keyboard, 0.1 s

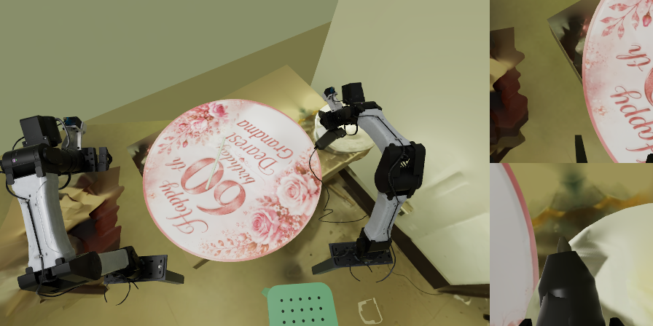R 331 870 642, -20 85 48, 92 0 38, 49. L -453 682 359, -4 88 47, 100 1 8, 95. Camera 1245, 0 89 46, 100 1 0

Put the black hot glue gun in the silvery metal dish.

R> d23 w11 q4 x25
